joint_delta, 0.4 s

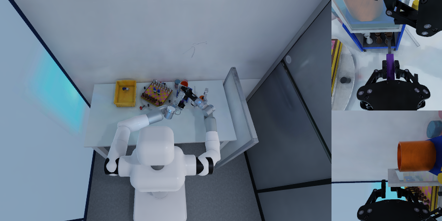R joints 26 26 -9 -71 121 42 -6, 624 -187 211, 75 66 0, 0 0 -100, 20. L joints -65 -1 87 -65 -84 22 37, 574 -175 91, 70 -42 -58, -52 -85 -1, 16. Camera -175 -29 1339, 47 -1 -88, 0 -100 1

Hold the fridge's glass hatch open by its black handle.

R500500500500500500500499 L518548499412494500542485
